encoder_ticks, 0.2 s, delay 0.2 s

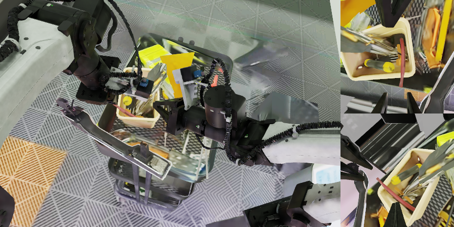R joints 40 87 32 32 -2 31, 320 -39 131, 69 61 -39, 41 -77 -48, 0. L joints -30 116 107 -69 14 88, 357 60 149, 4 -31 -95, -87 46 -19, 27. Camera 49 76 639, 42 -24 -88, -27 -95 13
2499,3037,2415,2411,2031,2397,0,1711,3369,3260,1261,2208,3052,27

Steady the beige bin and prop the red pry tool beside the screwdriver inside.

2499,3063,2416,2411,2032,2396,0,1715,3394,3258,1260,2211,3056,26
